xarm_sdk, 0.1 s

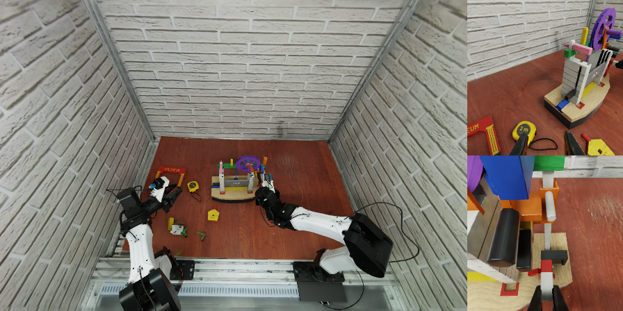R 320 -94 128, 86 5 -51, 6 -100 1, 10. L 267 286 209, 75 -63 -22, -64 -77 1, 34. Camera -107 56 915, 62 -1 -79, 1 -100 2
right.set_servo_cartesian([320.2, -94.0, 128.0, 179.4, -59.1, 4.2])
right.set_gripper_position(92)
left.set_servo_cartesian([267.2, 286.2, 209.4, 178.4, -77.4, -38.4])
left.set_gripper_position(309)

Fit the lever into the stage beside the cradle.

right.set_servo_cartesian([324.4, -95.6, 131.6, 181.1, -60.6, 1.8])
right.set_gripper_position(0)
left.set_servo_cartesian([267.3, 286.2, 209.7, 178.7, -77.4, -38.7])
left.set_gripper_position(305)
